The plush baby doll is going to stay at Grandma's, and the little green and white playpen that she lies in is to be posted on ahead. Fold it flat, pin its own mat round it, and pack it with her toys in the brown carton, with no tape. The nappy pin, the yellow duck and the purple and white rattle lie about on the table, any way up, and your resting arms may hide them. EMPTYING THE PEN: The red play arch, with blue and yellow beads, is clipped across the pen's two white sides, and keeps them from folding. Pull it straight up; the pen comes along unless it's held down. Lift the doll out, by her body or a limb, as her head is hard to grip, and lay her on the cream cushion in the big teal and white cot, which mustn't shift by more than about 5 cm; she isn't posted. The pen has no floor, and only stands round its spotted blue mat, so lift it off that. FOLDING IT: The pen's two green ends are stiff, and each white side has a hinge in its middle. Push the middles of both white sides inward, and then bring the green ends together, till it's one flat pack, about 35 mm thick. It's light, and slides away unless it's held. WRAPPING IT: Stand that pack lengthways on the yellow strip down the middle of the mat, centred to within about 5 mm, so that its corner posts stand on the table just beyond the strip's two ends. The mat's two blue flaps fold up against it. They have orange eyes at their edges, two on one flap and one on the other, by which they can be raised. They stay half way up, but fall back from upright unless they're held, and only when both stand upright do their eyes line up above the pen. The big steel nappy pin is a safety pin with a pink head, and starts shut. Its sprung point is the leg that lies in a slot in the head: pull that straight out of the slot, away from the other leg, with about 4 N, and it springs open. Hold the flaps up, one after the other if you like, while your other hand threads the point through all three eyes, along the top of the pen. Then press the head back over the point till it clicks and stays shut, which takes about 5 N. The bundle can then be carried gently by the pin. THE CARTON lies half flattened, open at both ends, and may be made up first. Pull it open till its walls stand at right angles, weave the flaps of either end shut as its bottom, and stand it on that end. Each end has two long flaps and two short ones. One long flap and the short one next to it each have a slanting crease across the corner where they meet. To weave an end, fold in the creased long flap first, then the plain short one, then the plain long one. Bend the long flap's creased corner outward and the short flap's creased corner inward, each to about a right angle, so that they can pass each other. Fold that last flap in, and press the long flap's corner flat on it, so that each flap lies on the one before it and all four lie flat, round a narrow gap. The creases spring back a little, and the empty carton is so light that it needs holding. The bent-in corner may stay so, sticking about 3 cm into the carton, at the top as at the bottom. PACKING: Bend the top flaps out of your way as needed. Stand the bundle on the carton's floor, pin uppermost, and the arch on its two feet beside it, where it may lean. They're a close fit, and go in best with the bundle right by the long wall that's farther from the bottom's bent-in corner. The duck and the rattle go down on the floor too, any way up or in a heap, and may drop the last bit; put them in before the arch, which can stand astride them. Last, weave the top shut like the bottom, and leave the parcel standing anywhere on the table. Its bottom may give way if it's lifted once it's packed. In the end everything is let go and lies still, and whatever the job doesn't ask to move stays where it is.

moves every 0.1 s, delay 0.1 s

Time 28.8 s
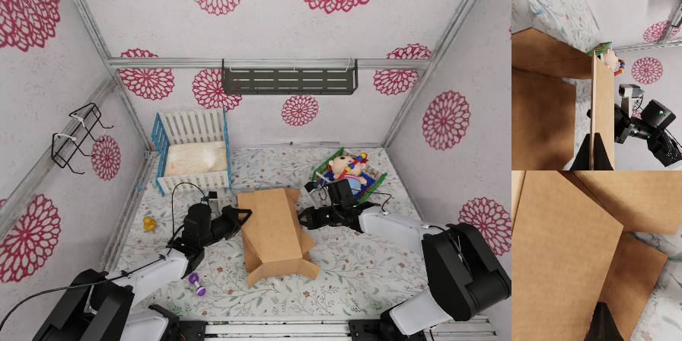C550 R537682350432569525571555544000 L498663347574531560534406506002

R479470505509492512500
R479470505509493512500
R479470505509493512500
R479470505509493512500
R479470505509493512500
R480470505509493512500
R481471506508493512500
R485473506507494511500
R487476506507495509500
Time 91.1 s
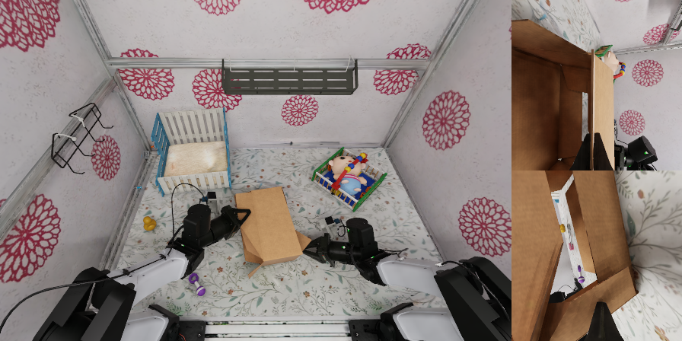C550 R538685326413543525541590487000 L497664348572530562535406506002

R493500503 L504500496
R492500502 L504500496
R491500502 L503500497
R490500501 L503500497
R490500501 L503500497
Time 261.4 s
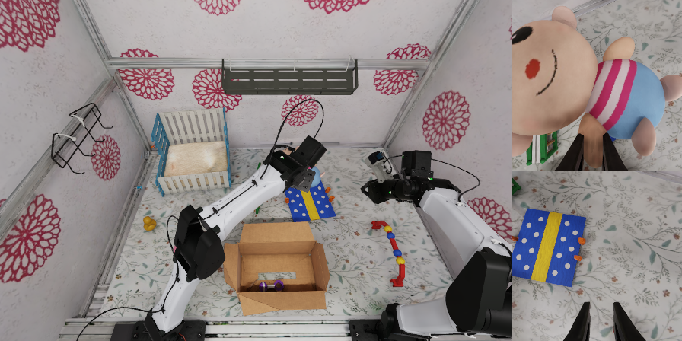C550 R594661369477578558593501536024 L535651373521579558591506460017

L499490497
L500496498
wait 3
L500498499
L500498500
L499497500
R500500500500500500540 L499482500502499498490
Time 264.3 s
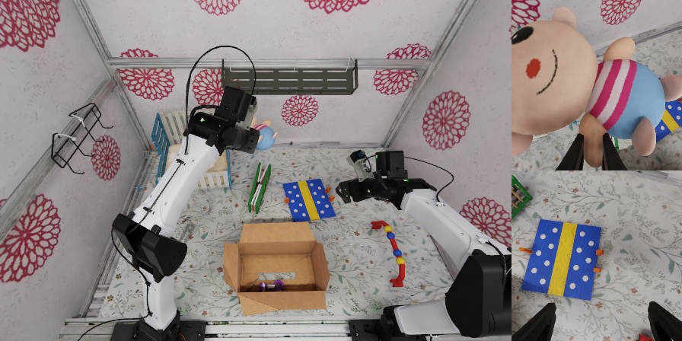C550 R580662371480577561595500532091 L495621386521571567594505465017

R472515505500511500500 L474482513504501498490
R475517506499512500500 L473487513504501499490
R474516507500513500500 L474493513502502499490
R468516508500514500500 L470495514502503499490
R472512506500511500500 L474495513
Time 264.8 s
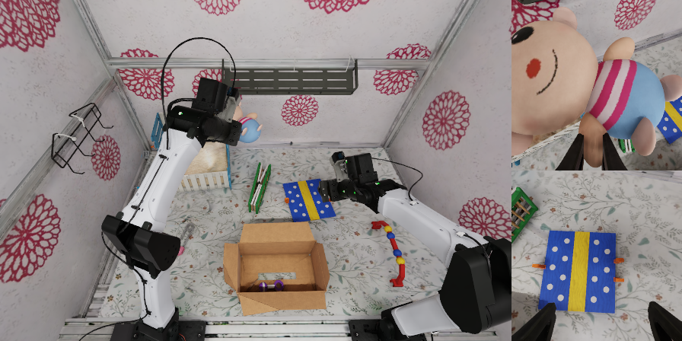C550 R565665373486577562597499523091 L482618391521569569594505466017

R474507509502512500500 L474500514502502500490
R472504512503514500500 L475505514
R466505513504514500500 L472510517501503500490
R471507509502511500500 L476509516
R474508508502512500500 L475507518502502499490
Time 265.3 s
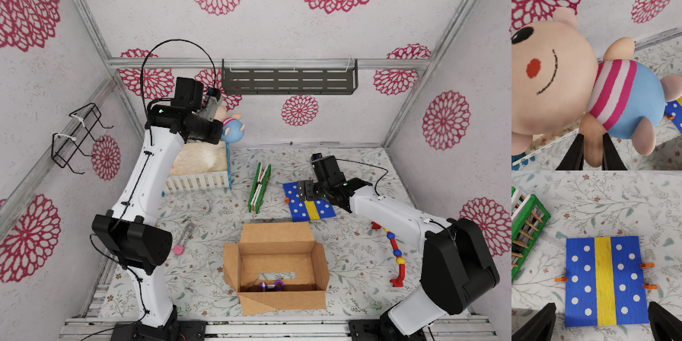C550 R550669375491576564599499515091 L468621394519571567594506467017

R474508509502513500500 L476510520502502499490
R468509510502514499500 L471515523
R474511504501511499500 L476516522
R476513503500512498500 L475519523500502500490
R477513504500513497500 L476522525499503500490
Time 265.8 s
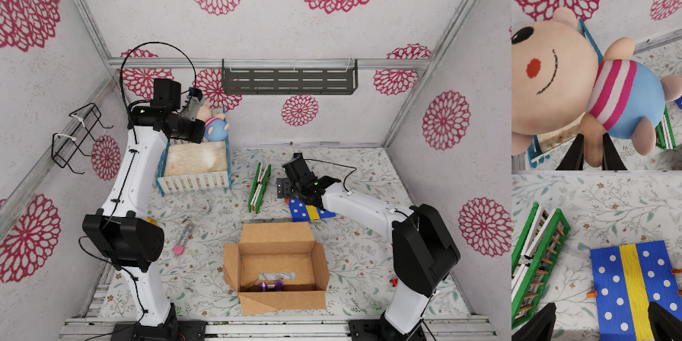C550 R535670378496574567600501505091 L456623397517571568595507469017

R469512507500514497500 L471525528499503500490
R477513502500511497500 L475521525
R478515499499511497500 L473519523
R479516500499512496500 L474516523501503499490
R471515505500513496500 L470517526501503499490
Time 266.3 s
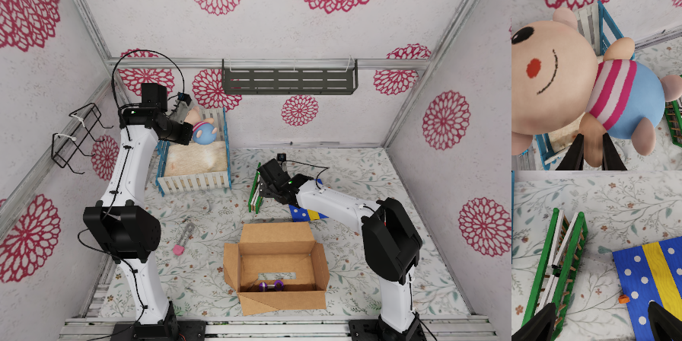C550 R521672381502573568600502495091 L444630402516574565595507469017

R479516501499511495500 L474516524
R479518497498511494500 L480524518
R480518498498512494500 L488529514498502499490
R473517502499513494500 L490532514498502498490
R483519498498511493500 L491528515
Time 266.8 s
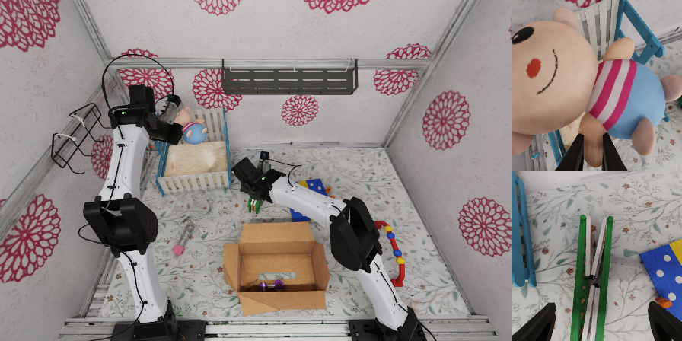C550 R506674385507572569599505485091 L435635406515574565595508469017

R499520492497508492500 L492535515499500498490
R515518489496506491500 L495545514499499498490
R517511493497504492500 L499540512
R515509496498504493500 L499534512501499498490
R514509497499503493500 L499521515506498499490
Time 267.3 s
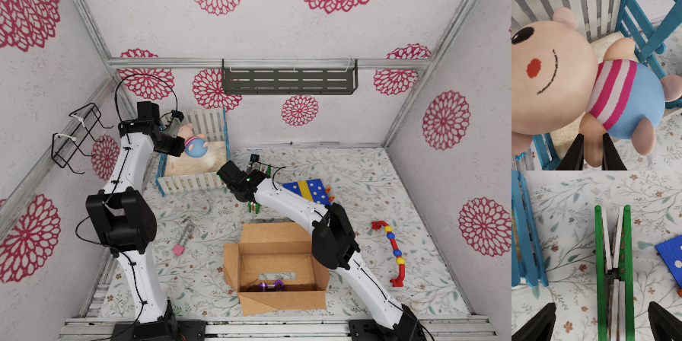C550 R499677384511572568598504480091 L433651406516579559595504469017

R513508497499503494500 L499517514506498499490
R512508498500503494500 L499516512505498499490
R512508498500503494500 L499508514507498499490
R511508498500503494500 L499506513507498499490
R511507498500502494500 L499507510505498499490
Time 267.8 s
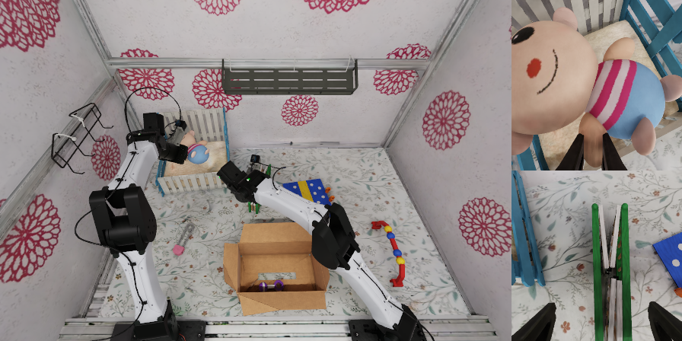C550 R500677384512573568598503479091 L433662407516580558595504470017

R511507498499502495500 L499503510505498499490
R510507498499502495500 L499502511506498499490
R510506499500502495500 L499500509505499499490
R510505499500502495500 L499500508505499499490
R510505498500502495500 L500499509505499499490
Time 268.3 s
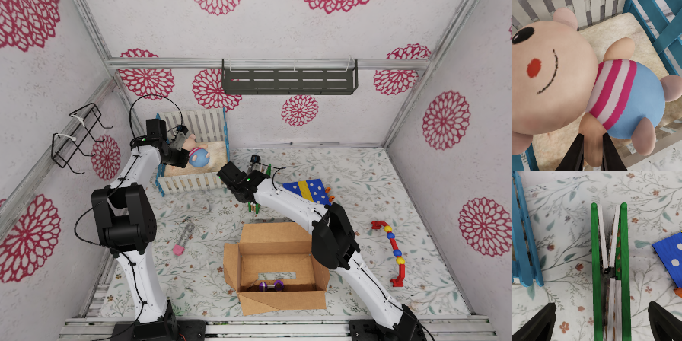C550 R500677384513573568598502479091 L432667408515579559595504470017

R510505498500502495500 L500501508504499499490
R510505498500502495500 L500502508504499499490
R510505499500502495500 L500502508504499499490
R509505499500502495500 L500501507504499498490
R508503499500502496500 L500499506503499498490
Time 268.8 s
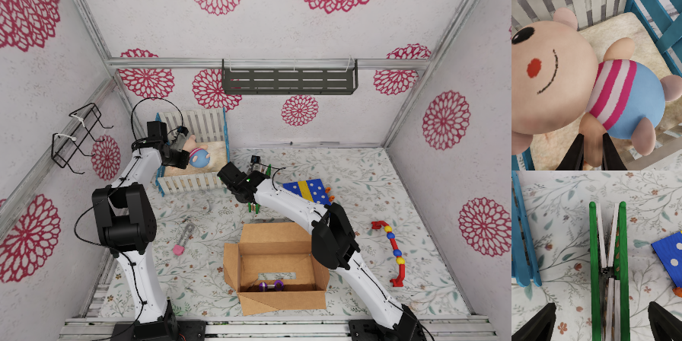C550 R501678384513573567598501479091 L432668408515578560595505470017

R508503499500502496500 L500498505502499498490
R507503499500502496500 L501498505
R507503499500502496500 L501498505
R507503499500502496500 L501498505
R507503499500502497500 L501498505
R506503499500502497500 L501498505
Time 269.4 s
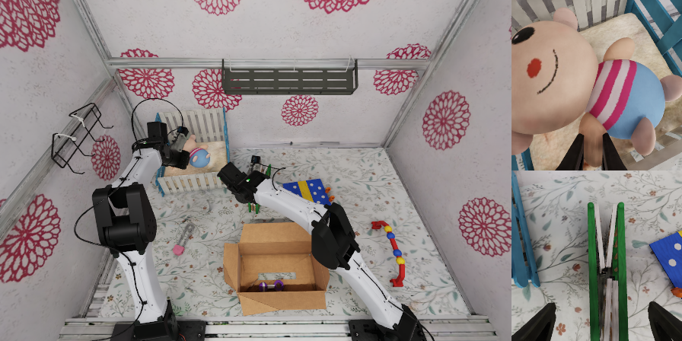C550 R501678384514572568598501479091 L432669409515578561595505470017

R506503499500501497500 L502498505
R506503499500501497500 L501498505
R506503499500501497500 L501498504
R506503499500501497500 L501498505
R506502499500501497500 L502498504
R505501500 L502498504
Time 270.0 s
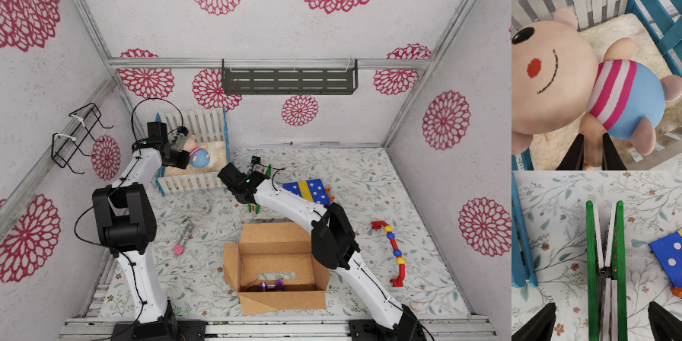C550 R502679384515573567598500478091 L432669409515578561596505471017

R505499500 L501498505
R505499500 L501498504
R505500500 L501498504
R504500500 L501498504
R505500500 L501498504
R505499500 L501498504
R504499500 L502498504
R504499500 L502499504
R504499500 L501499503
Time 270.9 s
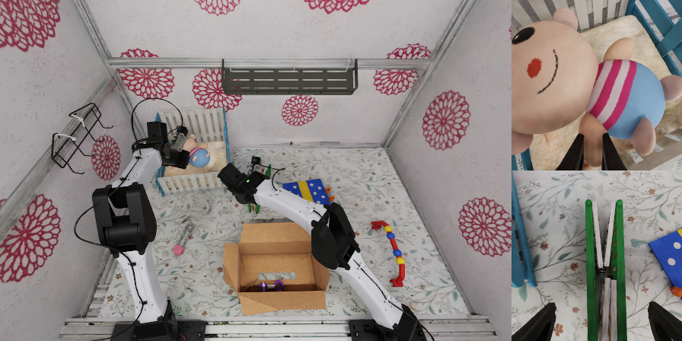C550 R502679384515573567598500478091 L432668409515577561596504471017

R504499500 L501499503
R504499500 L501499503
R505504505 L501499503501500500530
R506509509 L501499503501500500530
R506514514 L501499503501500500524
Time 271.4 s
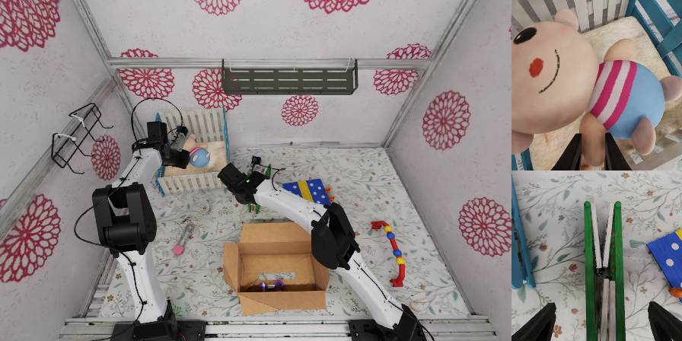C550 R502679384516572567597499478091 L432668409515577562596504472033

R506518517
R505523518 L498489493
R502526518 L496478484
R500525517 L495467476
R499523518 L494461469
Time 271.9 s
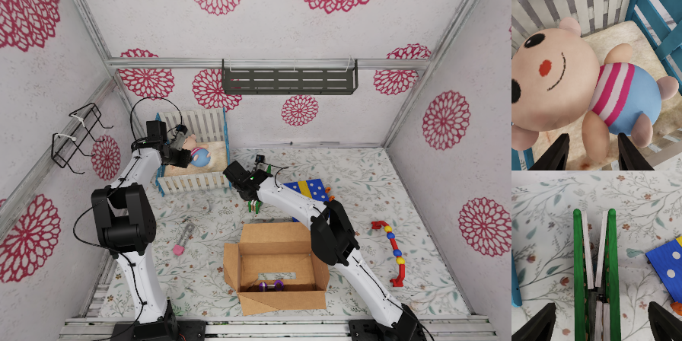C550 R506683389518572567597498476091 L432665409515576563596505472045

R498517513 L500469462495499495500
R496512508 L508483457491498491500
R494509504 L518499453486497485500
R493508502 L525507451483495481500
R494509502 L522509460485495483500
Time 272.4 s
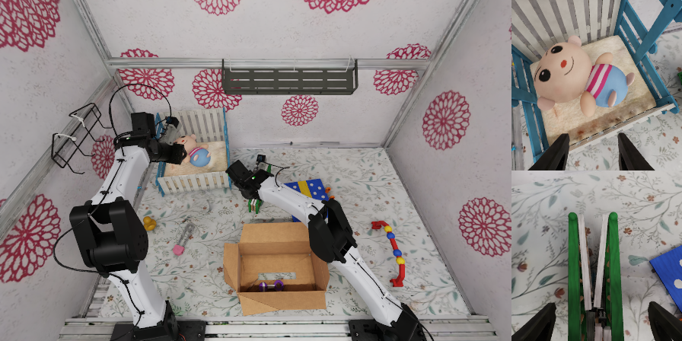C550 R507686393519571568597498476091 L434650398519574564597498474045

R494510502 L525507460486495482500
R494510501 L527504459486494481500
R494510501 L525504464487495484500
R494510501 L527501464487496483500
R494510501 L526502466488496484500
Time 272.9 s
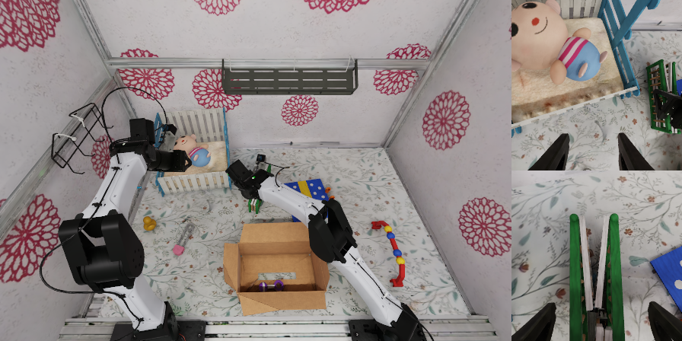C550 R507685393518571568597498476091 L441649386529576558596476483045

R495510501 L525505464487496484500
R494510501 L520506472489497488500
R495510501 L518504476490498489500
R495509500 L516506478491498490500
R496508500 L515507477491498491500
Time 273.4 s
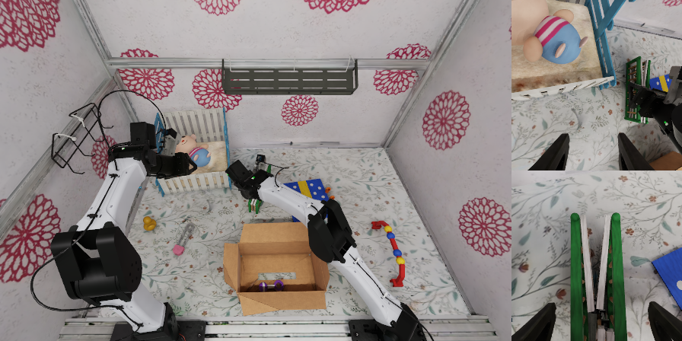C550 R506686393518571568597498476091 L447647379538575554592461490045

R496507500 L514506478491499492500
R496507500 L513504481492499493500
R496507500 L512505482493499494500
R496508500 L511507481492499494500
R496508500 L511507481493500494500
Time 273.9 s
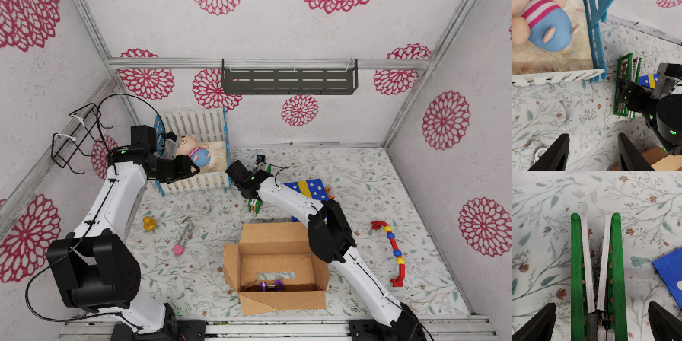C550 R506686393518571568597498476091 L451647374542574552589454495045

R496507500 L510506484493500495500
R496508500 L508507486494500496500
R496507500 L507507489494501497500
R496507500 L505508489495501498500
R496507500 L505507490495501499500
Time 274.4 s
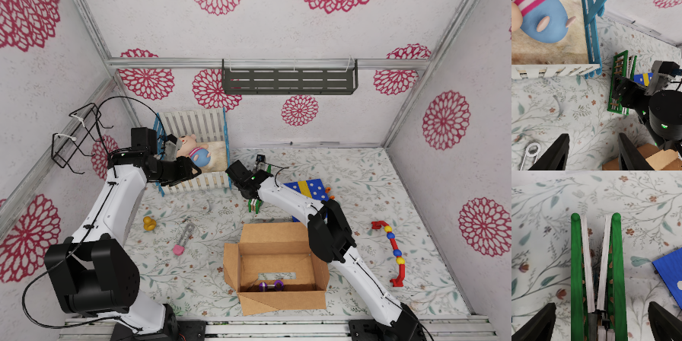C550 R506686393518571568597498476091 L452646372544574551587450497045

R496508500 L505507490495501499500
R496507500 L505508490495502499500
R496507500 L504507490496502499500
R497506500 L504507490495502499500
R497505500 L504508490495501499500
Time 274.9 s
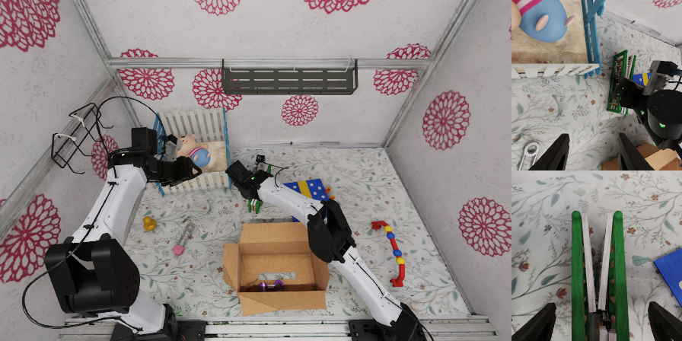C550 R506687393518571568597498476091 L452646372544574551586450497045

R497505500 L504508490495501499500
R497505500 L504507491496501499500
R497505500 L504507491496501499500
R497505500 L503507491496501499500
R498505500 L504507491496502499500
R498505500 L504507491496502499500
R498504499 L503507491496501499500
R499504500 L503507491496501500500
R499504500 L503507491496501500500
R499504500 L503507491496501500500
R499504500 L503507491496501500500
R499504500 L503507491496501500500
R499504500 L503507492496501500500
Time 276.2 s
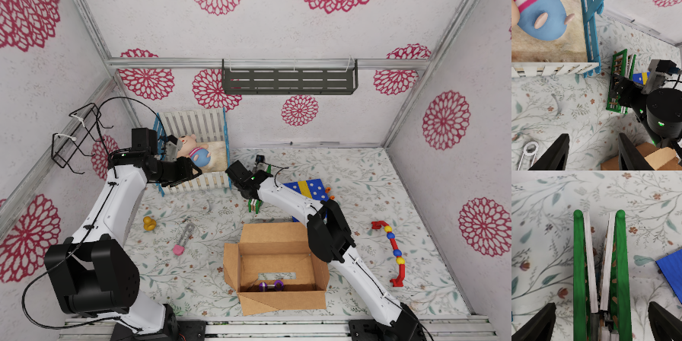C550 R506687393517572568597498477091 L453647372545574550586449498045

R499504500 L502505494497501500500
R499504499 L501504496
R499504499 L500502498
R499503500 L500502498
R500504499 L500502499
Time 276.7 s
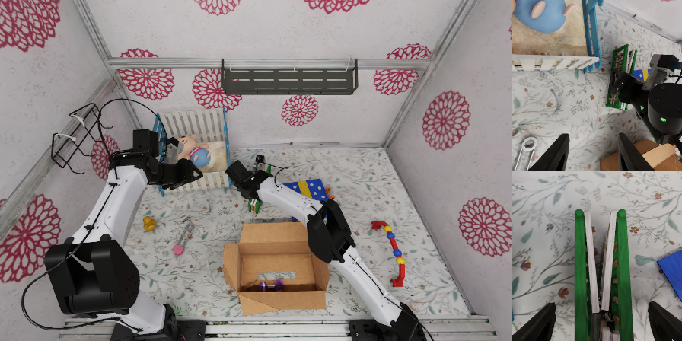C550 R505687393517572568597499477091 L453648370545575548586449498045

R500503499
R500502500
R500502499
R500502499499500500460
R500502500499500500460
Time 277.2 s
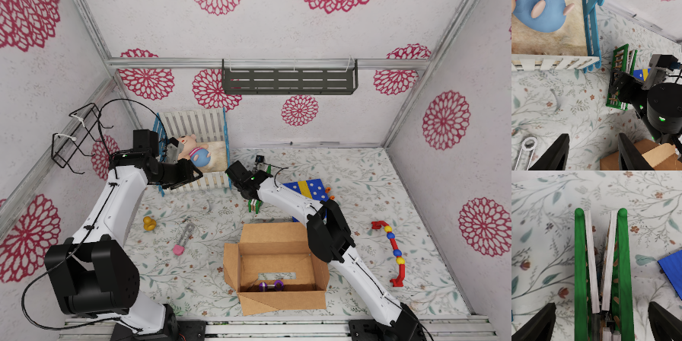C550 R505687393517572568597499477082 L453648370545575548586449498045

R500502500499500500460
R500502499499501500460
R501502499499501499460
R502501499499501499468
R502501498499500499468
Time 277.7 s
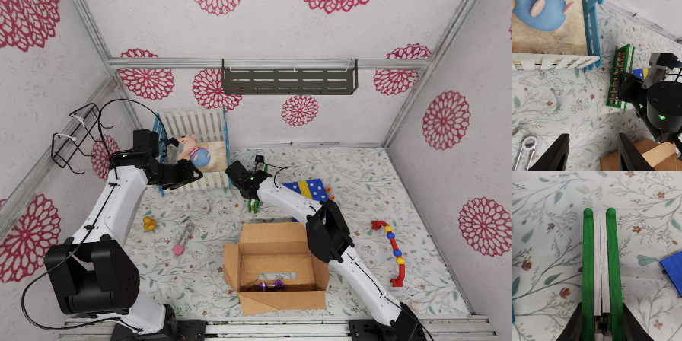C550 R505688394516572568597499477032 L453648370545575548586449498045

R502501498499501499468
R502502498
R502501498
R505495496500498499490
R508488495500496499490
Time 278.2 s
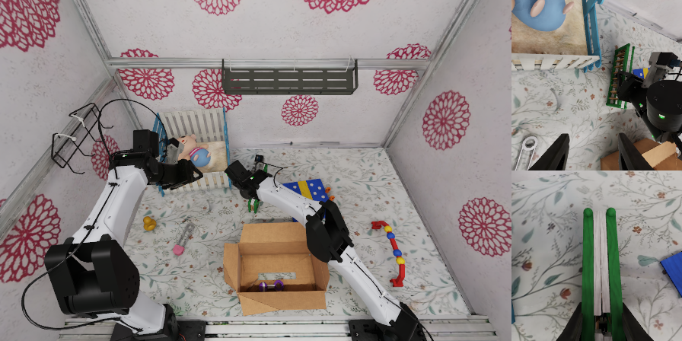C550 R505688394517572567597499477032 L453648370545575548586449498045

R512480493499494499490
R515471492499492499490
R519460493499491500490
R520450494500490502490
R520442496502490503490
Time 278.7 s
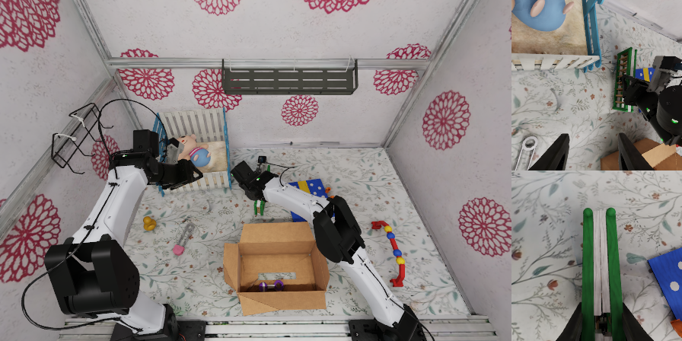C550 R510686391514574566599494485032 L453648370545575548586449498045

R518438497505489505490
R524446496506488505490
R532457495505488505490
R538468496505489504490
R539473498506489505490
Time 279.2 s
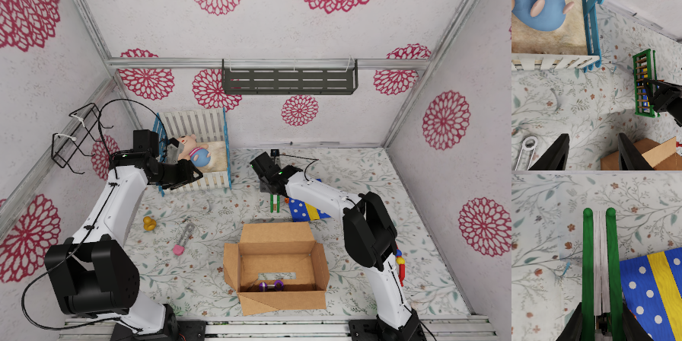C550 R522676388506576565600494497032 L453648370545575548586449498045

R525474501507491505490
R523473500507490506490
R524472501508489506490
R520474498507490506490
R526473499508491505490
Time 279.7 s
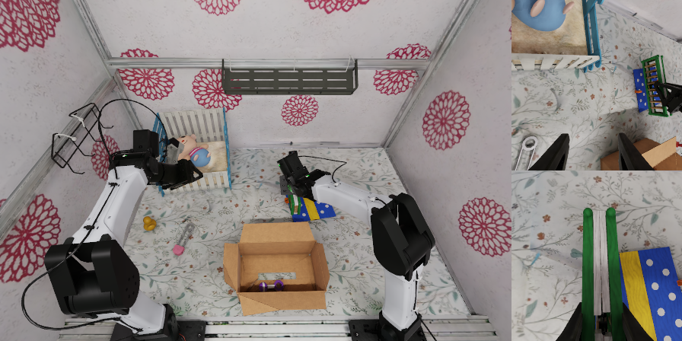C550 R537677385500578563600495506032 L453648370545575548586449498045

R528472500508490506490
R522475498507491505490
R525476499507491505490
R522477500508490505490
R516480497508491504490
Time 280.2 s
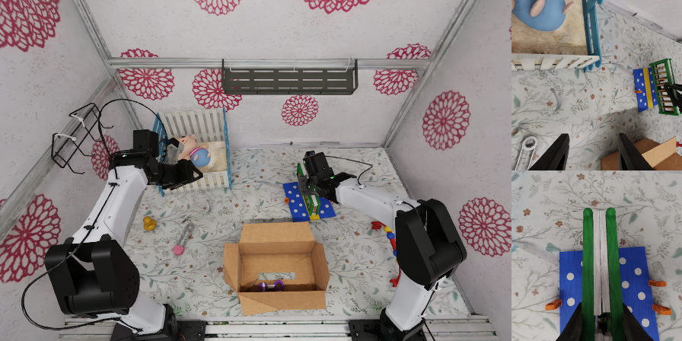C550 R551676384494577563599497513032 L453648370545575548586449498045

R508485499508493504490
R500489502508494504490
R495494503508496504490
R495495503507497504490
R495495504507498504490
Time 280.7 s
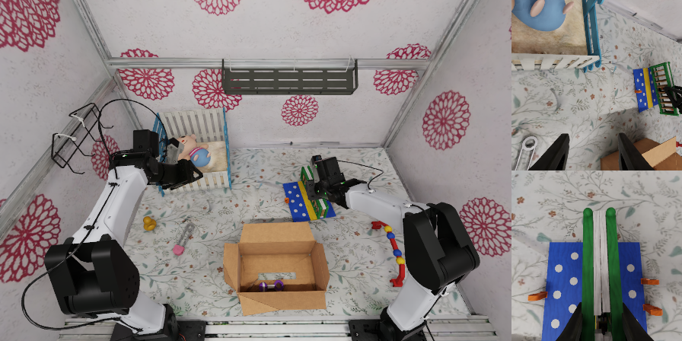C550 R555679383490577563598498519032 L453648370545575548586449498045

R495492505507498504490
R496494504506499503490
R497497504505499503490
R497500503504499503490
R497503502504499502490
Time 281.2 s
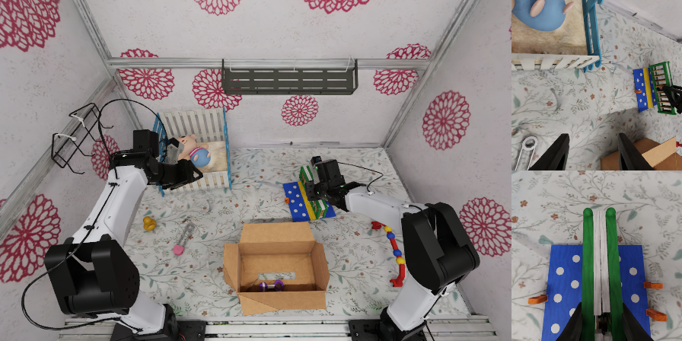C550 R555680383488575565598499519032 L453648370545575548586449498045

R498504502503499502490
R498501502503499502490
R497497503503499502490
R497495503504499502490
R498494502504499502490
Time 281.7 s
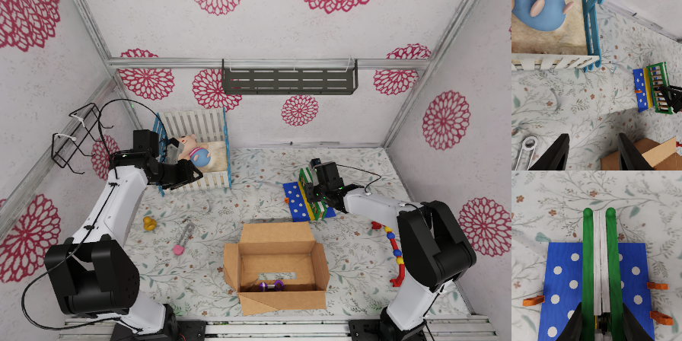C550 R555682383488575565598499520032 L453648370545575548586449498045

R498494502504499502490
R498495501503499502490
R498495501503499502490
R498495501503499502490
R498495501503500502490
R498495501503500502490
R498495501503500502490
R498495501503500502490
R498494501503500502490
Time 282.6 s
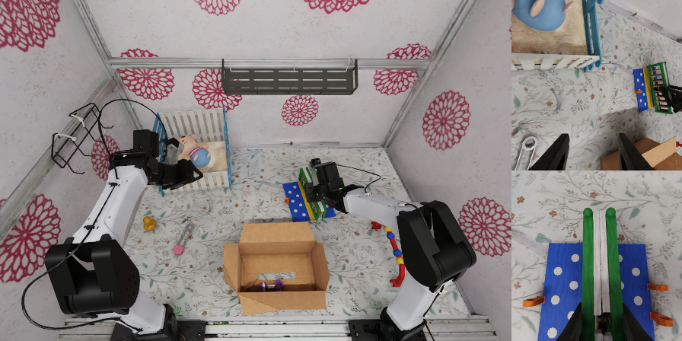C550 R555682384488575566598498520032 L453648370545575548586449498045

R498494501503500502490
R499494502502500502490
R499494502502500502490
R498494501
R498494501
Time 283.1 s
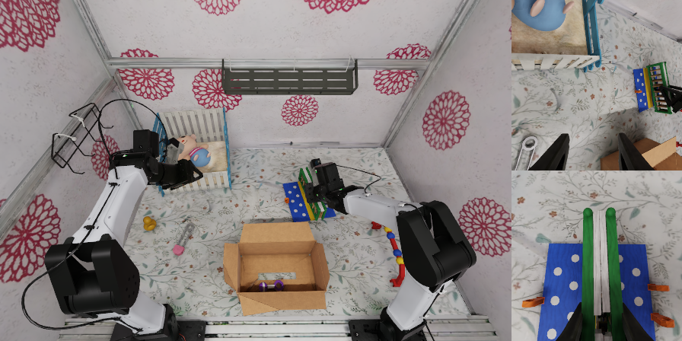C550 R555683384488574566598499520032 L453648370545575548586449498045

R498494501
R498494501
R498494501
R498494501
R499495501
R499495500
R500495500
R500495500
R500499500
R500503499501502501490
R500507499
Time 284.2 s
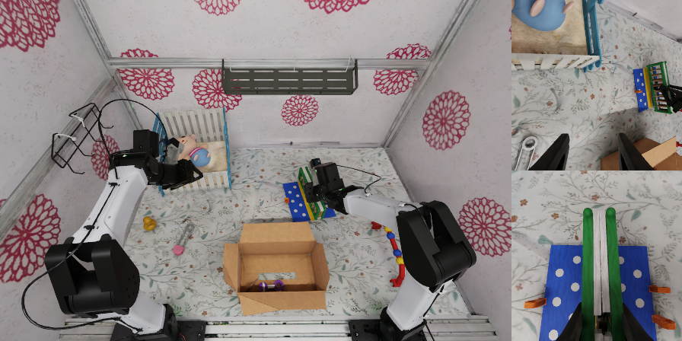C550 R554683384487573567598499520032 L453648370545575548586449498045

R501509499501503501490
R502507501501503500490
R501508501
R501510502
R501510501
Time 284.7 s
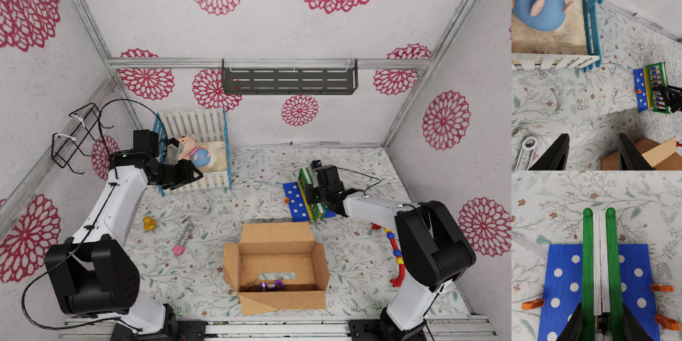C550 R555684384487572568598501519032 L453648370545575548586449498045

R501512500
R501512500
R501510500
R501508500
R501506500
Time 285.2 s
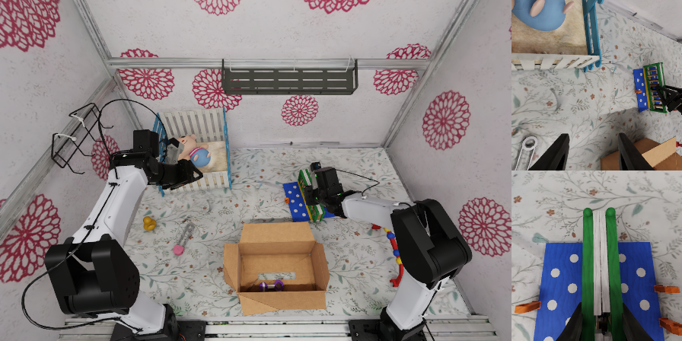C550 R555687384487572568598500519032 L453648370545575548586449498045

R501505500
R502505499
R502505499
R502506499
R501505499
R501505499
R502505499
R501505499
R501505499
R501505499
R501505499
R501505499
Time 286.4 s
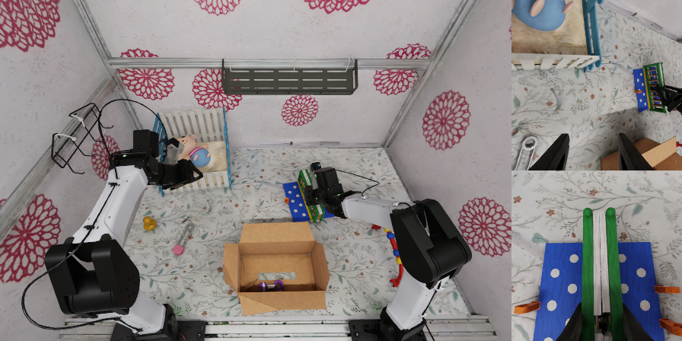C550 R555687384487572568598501518032 L453648370545575548586449498045

R501505499
R501504499
R501503500
R501502500
R500502499
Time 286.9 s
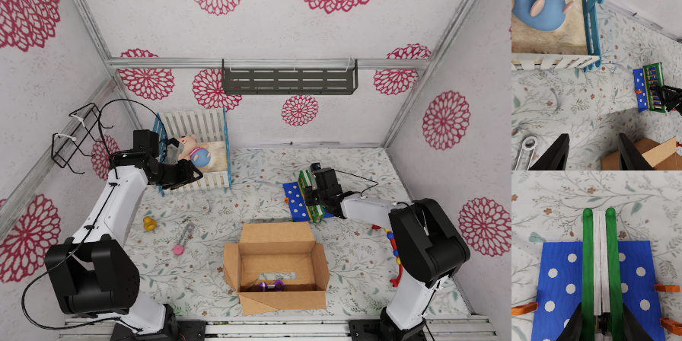C550 R555687384488572568598500517032 L453648370545575548586449498045

R501502499
R501502499
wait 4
R500501499
R498501499
R498501499
R497501499
R497501499
R497502499
R498503499
R498503499
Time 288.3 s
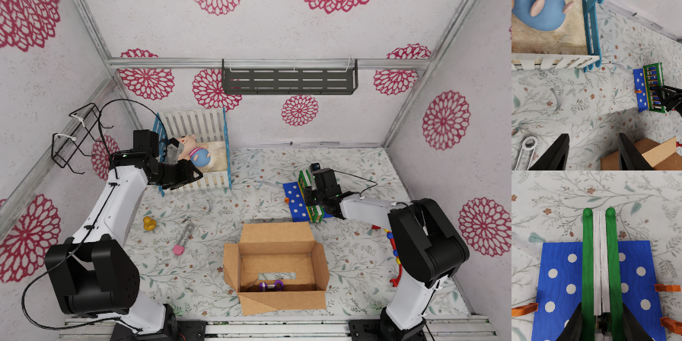C550 R555688384489572568599499517032 L453648370545575548586449498045

R498503499
R498503499
R498503499
R498503499
R498503499
R498503499
R498503499
R498503499
R499503499
R499503499
R499503499
R499502499
R499503499
R499502499
R499503498
R499503498
R499503498
R499503498
R499503498
R499502498
R499502498
R500502498
R500502499
R500502499
R500502498
R501503498499500500514 L511507501499500499460
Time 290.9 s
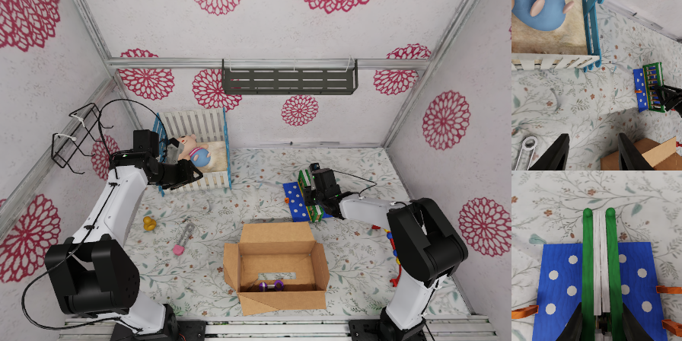C550 R554688384489572569599499517032 L453648370545575548586449498045

R501502498499500500514 L522514503498500498460
R501488494498500501513 L529518504498500498475
R503470490499500503500 L529517507
R504455490500500504500 L521513509500498500500
R509439495503500506500 L518512510
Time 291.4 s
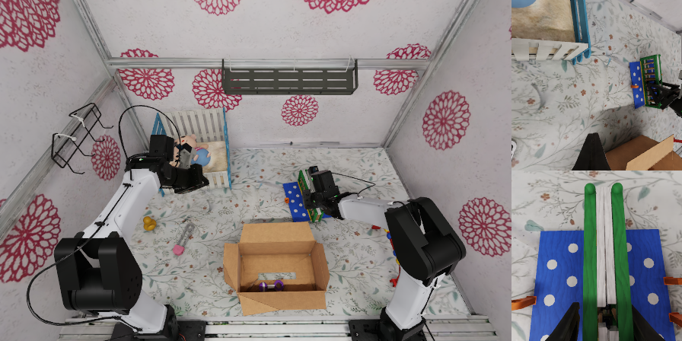C550 R554690381489576564598500518045 L463654369549576543585447498000

R514431501504501506500 L517512511501497500500
R519432502504501506500 L519514510
R518450501503501504500 L512509509
R520454499501500504500 L512509509501497500500
R521453498501499504500 L513509509
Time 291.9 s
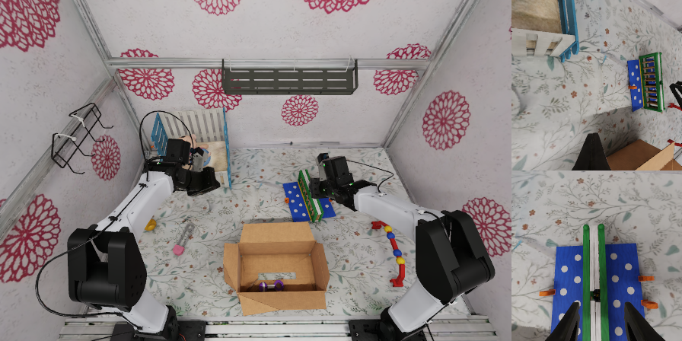C550 R557673381485575565598506516045 L471659370550576542584446499000

R525443501502499504500 L518512509501498500500
R522445501504499503500 L515511507
R521443500504498503500 L514510508501498500500
R521445497503498503500 L514510509
R524442497502498504500 L517512509501498500500
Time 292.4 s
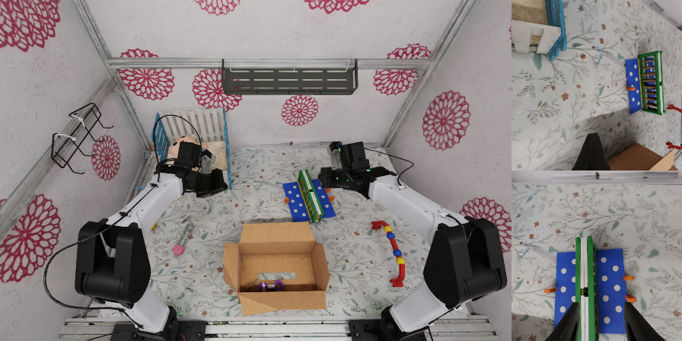C550 R564662383482576563598511515045 L477663371551576541583444500000

R521449496503499503500 L514510508
R526454495503498504500 L518513509500498500500
R531462494502497504500 L523516510
R538472497502497506500 L531520510500498499500
R543480500502498506500 L534522510500498499500
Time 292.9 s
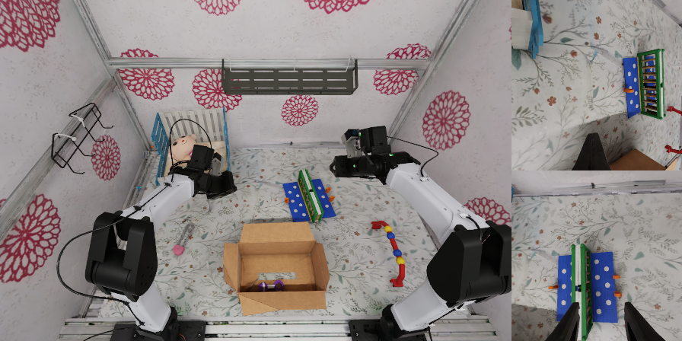C550 R572652384478576561598516514045 L484668372552576539582443501000

R535499499502496506500 L528518511500497499500
R528512500502495505500 L523514511501496499500
R523523502502495505500 L520511512502496499500
R516520502502495504500 L514505511503497499500
R518519504504496503500 L515506511502497500500
